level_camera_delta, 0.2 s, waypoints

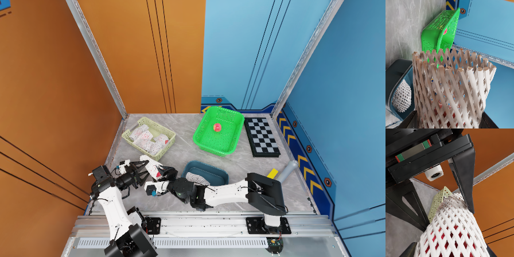R -167 677 314, -79 9 61, 31 -79 53, 59. L -213 681 342, 70 20 68, -3 -95 31, 59. Camera 879, 0 76 65, 100 0 0

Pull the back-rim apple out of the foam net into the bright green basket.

R498505492499497498458 L498502503502500501459
